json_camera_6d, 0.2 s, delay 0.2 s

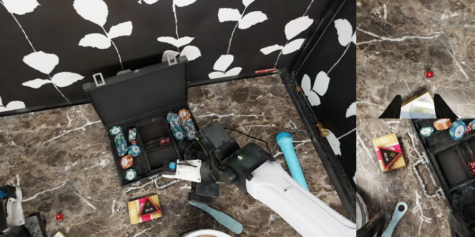R 32 167 656, -47 39 79, 8 -87 48, 86. L -364 268 611, -16 9 98, 93 -31 18, 45. Camera 766, 0 -48 -88
{"right": {"position": [0.032, 0.167, 0.656], "rotation": [-0.880, -0.290, -0.377, 0.083, -0.875, 0.478], "gripper": 0.086}, "left": {"position": [-0.364, 0.268, 0.611], "rotation": [-0.319, -0.947, 0.039, 0.934, -0.307, 0.182], "gripper": 0.045}}

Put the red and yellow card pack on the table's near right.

{"right": {"position": [-0.032, 0.199, 0.657], "rotation": [-0.905, -0.098, -0.414, -0.126, -0.869, 0.479], "gripper": 0.086}, "left": {"position": [-0.367, 0.257, 0.594], "rotation": [-0.309, -0.951, -0.004, 0.937, -0.305, 0.171], "gripper": 0.045}}
